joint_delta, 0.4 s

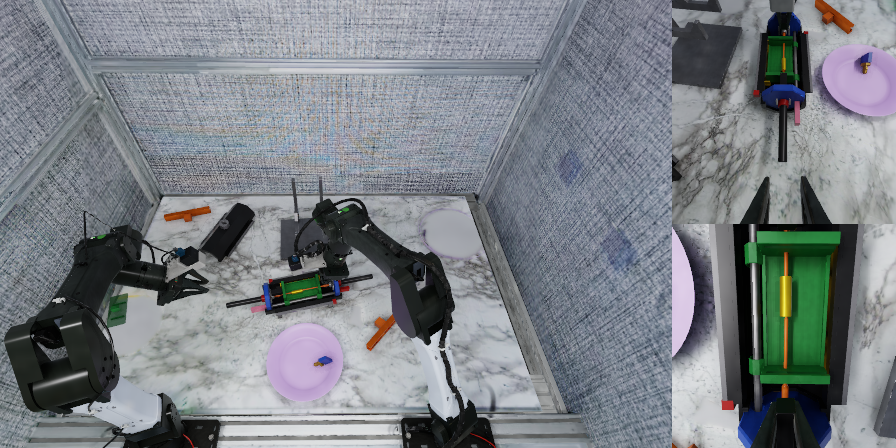R joints 32 126 110 -69 -16 -70, 358 -28 86, -6 28 -96, 97 22 0, 12. L joints 16 91 72 -74 48 94, 288 261 171, 18 -73 -66, -97 -24 0, 21. Camera -126 -51 887, 65 -1 -76, -1 -100 1

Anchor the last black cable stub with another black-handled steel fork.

R502498489507506501497 L500500500500500500499
